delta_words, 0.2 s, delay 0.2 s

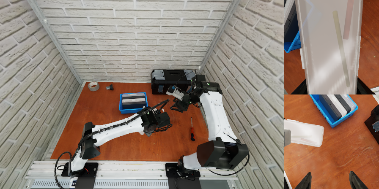R 195 540 358, -49 83 26, 47 0 88, 59. L 18 635 267, -10 91 41, 72 35 -60, 68. Camera 800, 1 78 63, 100 -1 0

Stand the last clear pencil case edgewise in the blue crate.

R left 8 up 1 away 2 tipaway 0 open 1 L left 23 up 15 away 28 tipaway 16 cw 13 tipleft 12 close 41
